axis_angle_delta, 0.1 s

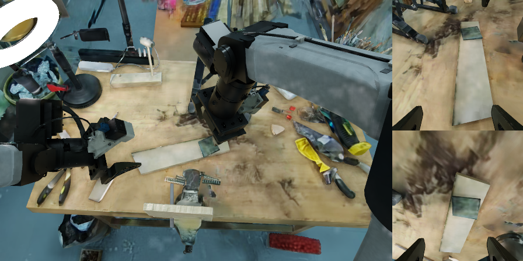R 336 -57 78, 1 19 -98, -91 -42 -9, 71. L 304 120 53, 30 -79 -54, -95 -28 -12, 77. Camera 54 -4 570, 49 -4 -87, -4 -100 2

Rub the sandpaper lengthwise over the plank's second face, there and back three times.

right position: -1.5 -2.3 3.8; rotation: 0.40 -0.89 -0.23 2.4; gripper: 7.2
left position: -1.7 0.4 4.2; rotation: -0.63 -0.60 -0.50 5.7; gripper: 7.8
